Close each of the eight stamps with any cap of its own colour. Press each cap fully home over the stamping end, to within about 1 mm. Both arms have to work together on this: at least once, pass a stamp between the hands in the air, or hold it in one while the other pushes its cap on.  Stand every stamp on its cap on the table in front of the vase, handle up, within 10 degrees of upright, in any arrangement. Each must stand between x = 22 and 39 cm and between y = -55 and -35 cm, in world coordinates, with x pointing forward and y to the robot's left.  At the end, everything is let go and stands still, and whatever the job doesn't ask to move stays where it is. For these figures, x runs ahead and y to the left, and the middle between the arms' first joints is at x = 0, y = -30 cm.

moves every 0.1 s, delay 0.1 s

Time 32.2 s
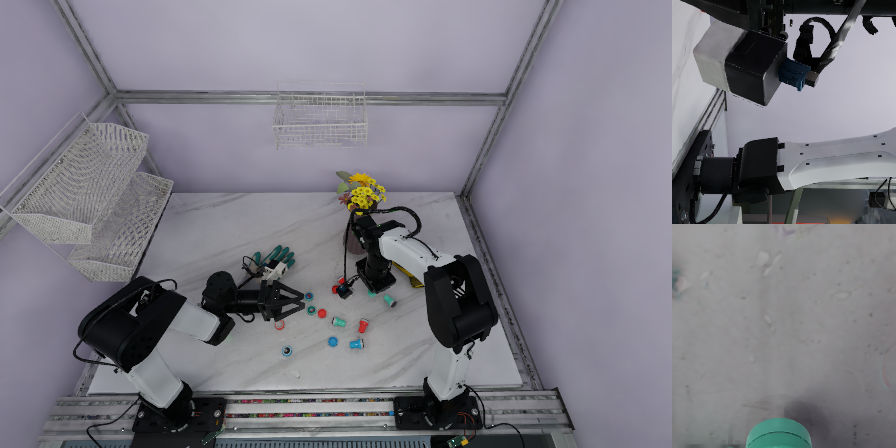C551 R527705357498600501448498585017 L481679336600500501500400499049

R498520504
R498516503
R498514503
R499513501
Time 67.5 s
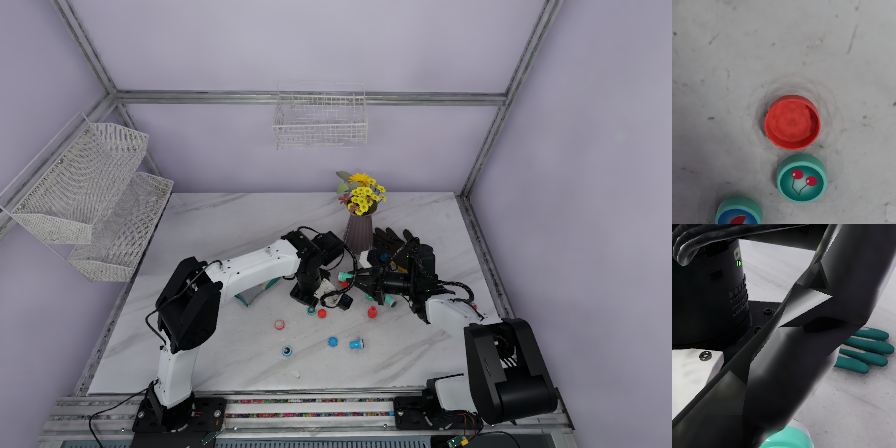C551 R508677353406522527527500596017 L486702348506600502452504412039

R500501498 L490512496497501508500
L490512496497501508500
L492510496497501506500
L494507496498501504500
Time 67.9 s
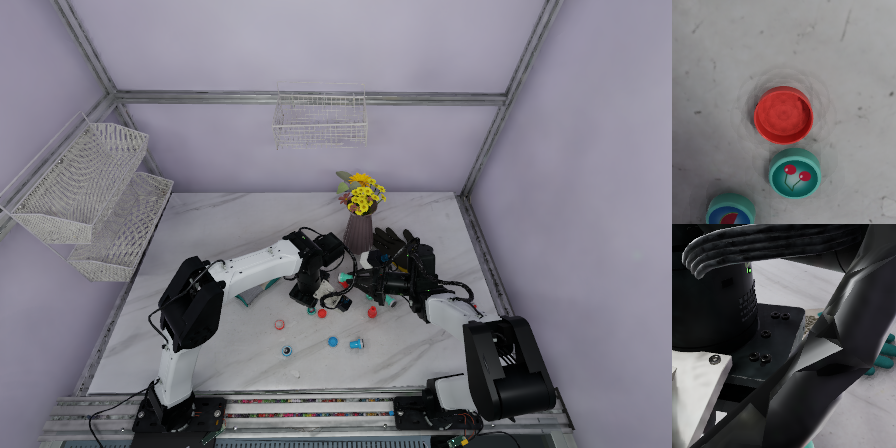C551 R508677352405521525525500597017 L484704347501600500451501413039

L497502497
L498501498
L499501499
hold
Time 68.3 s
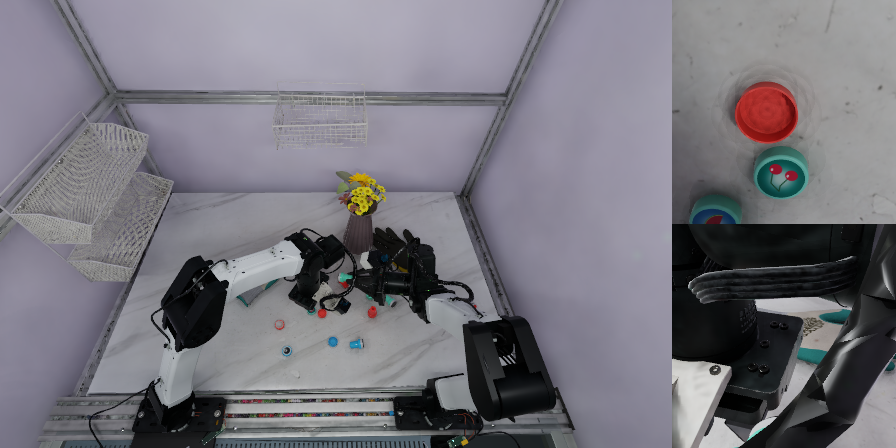C551 R508677352405521524525500597017 L484704347499600500451499413039

hold
L499513500
L500524500
L500532500
L503532503
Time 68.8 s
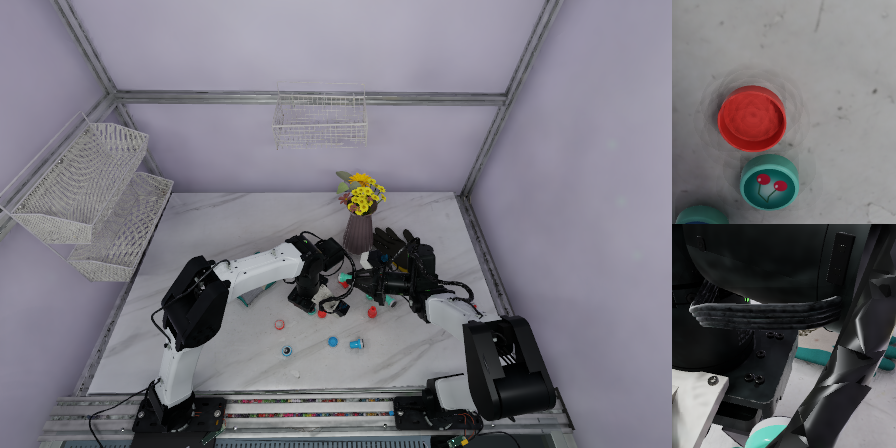C551 R508677352405521524525500597017 L482709345497600498451497413039

L505524505
L507516506503500497500
L506509506503500497500
L505507505
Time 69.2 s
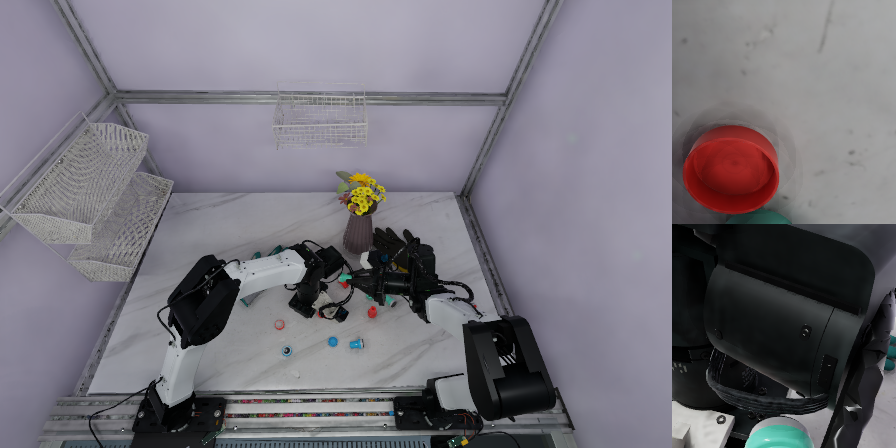C551 R508677352405521524525500597017 L483715346498600498451498413039

L503506503
L502505502
L502504502
L502503501
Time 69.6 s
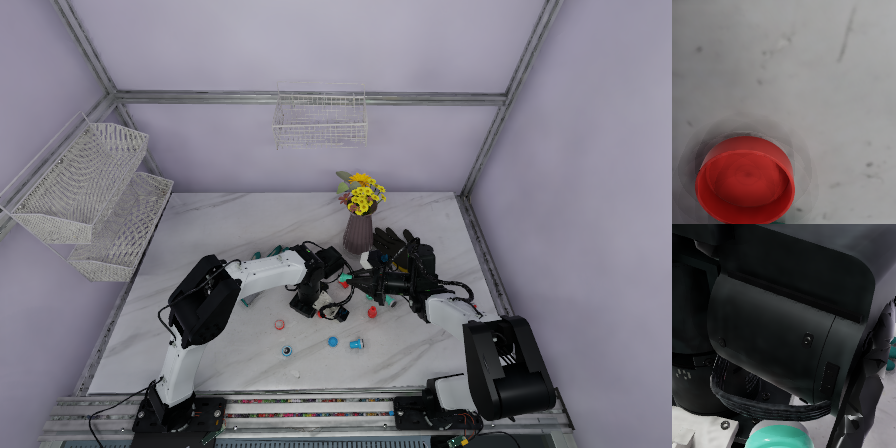C551 R508677352405521524525500597017 L483716346498600499451498413039

L502503501
L501503501
L501502501
hold
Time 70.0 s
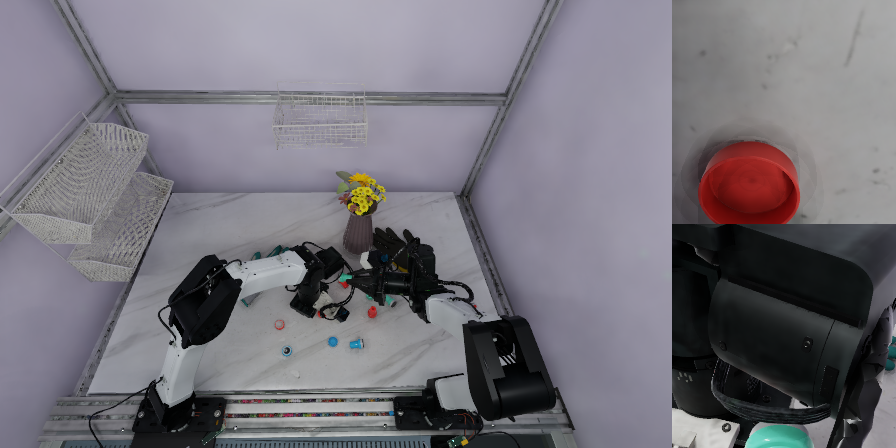C551 R508677352405521524525500597017 L483716347499600500451499413039

L500500500500500500461
L500500500500500500461
L500500500500500500477
L500500500500500500477
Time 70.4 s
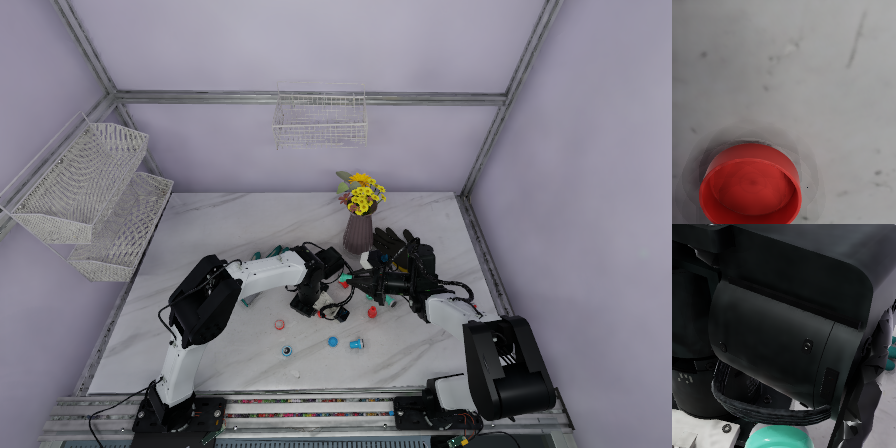C551 R508677352405521524525500597017 L483716347499600500451499413024

L500500500500500500477
L500491500
L500482500
R494500492500498500490 L500468499503504491490
R488499485500495500490 L500454498507508482490
R477498470500488500490 L500446495512514468490
R469497457500482500490 L504440496516518456490
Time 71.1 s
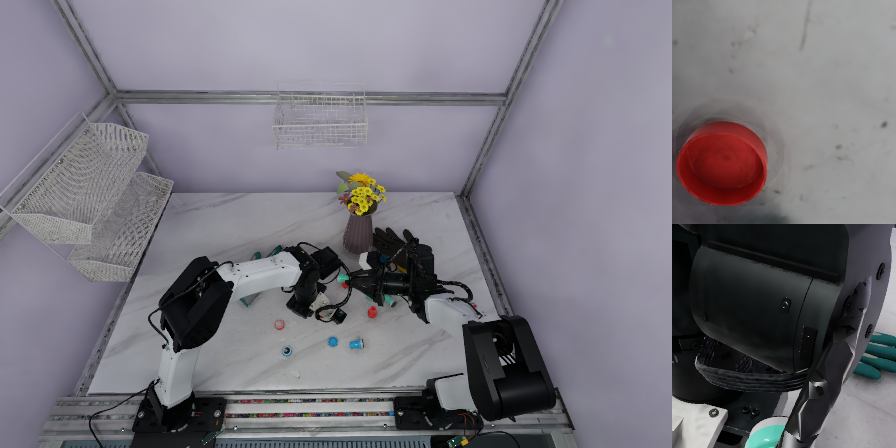C551 R505677350404521521521499598017 L481710343507600502445506417024

R467499456500481500490 L508443499519521449490
R469502461499482500490 L514447501521524446490
R476504474499488500490 L518448500523526445490
R481504483499492500490 L518445498524527443490
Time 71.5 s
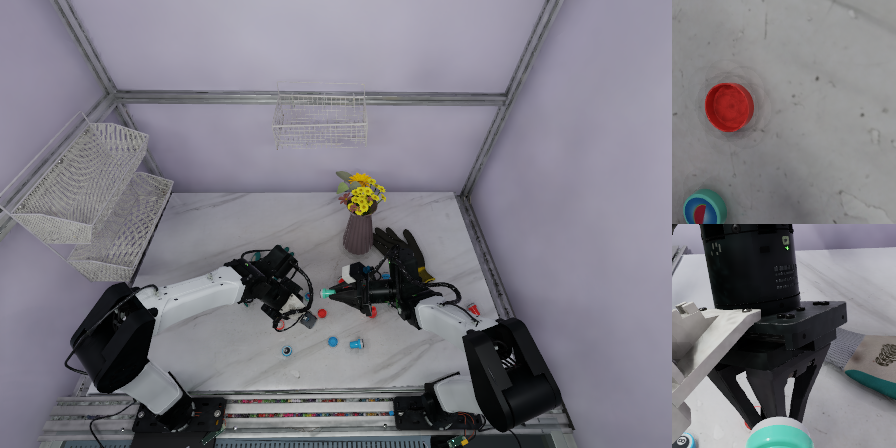C551 R495677338402521503503499600017 L476700340550586510444542429024

R489502492499496500490 L518438494526528442490
R494500496 L516431491527529442490
R497499499 L518431490526526449490
R498499499 L518433489524523457490
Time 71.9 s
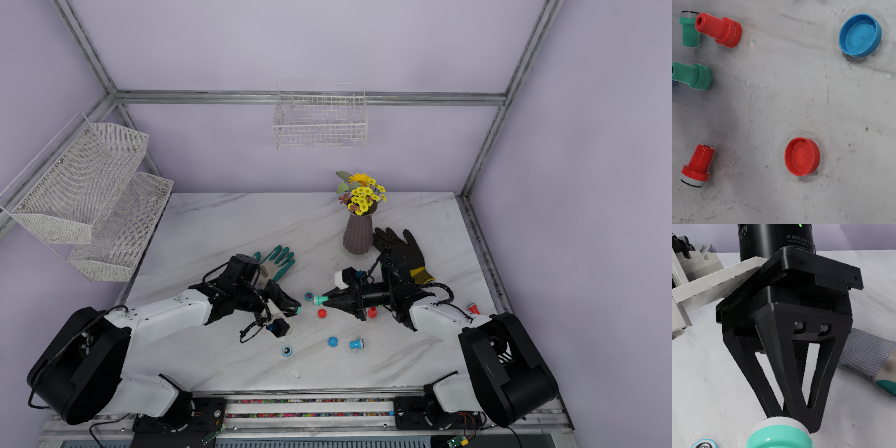C551 R493678336402521500500499600017 L477692338586551509461575447024

R498499499 L519443491520517469490
R498500499 L517455493515512478490
L511467496509507485490
L506477497505505490490
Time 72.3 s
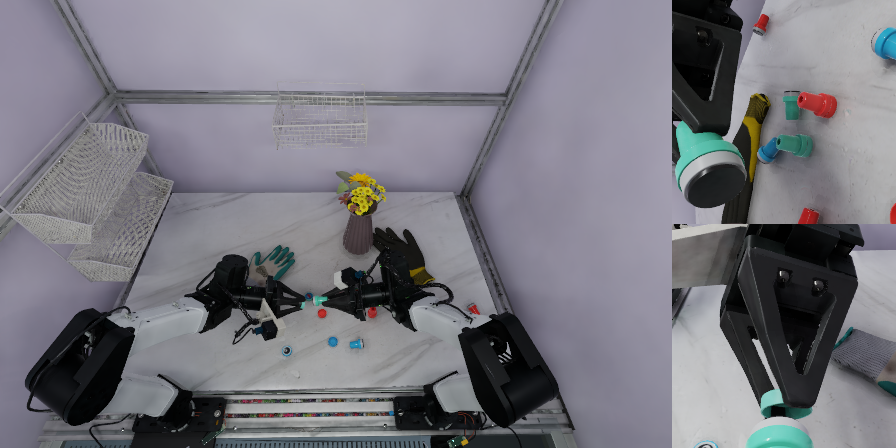C551 R493677336402521500500499600017 L481681337596529505475590463024

L504484496503504493490
L503487496502503495490
L502488496501503496490
L501489496501503496490
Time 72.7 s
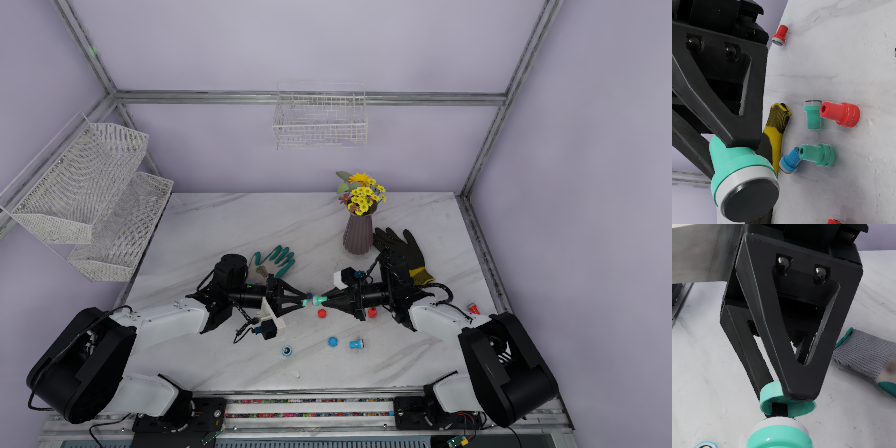C551 R493678336402521500500500600017 L482680336597526504477591465024

L501490497501502497490
L501492498
L500494499
L500495500
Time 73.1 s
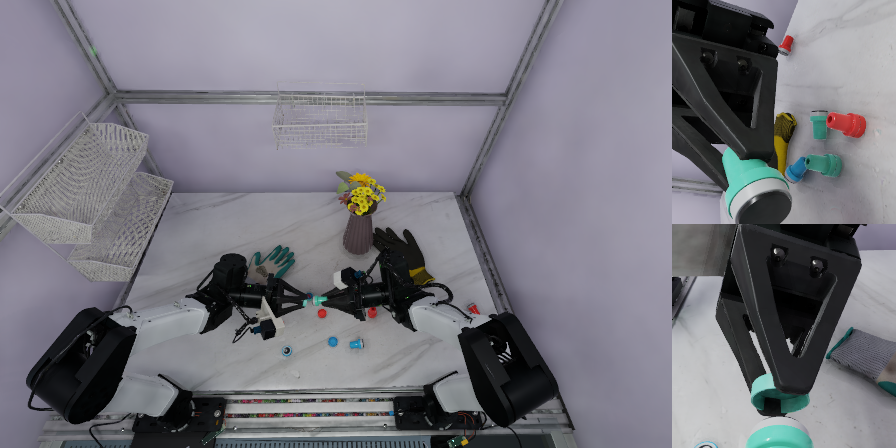C551 R492678336402521500500500600017 L482678336597524502479591465024

L500497500
hold
hold
hold
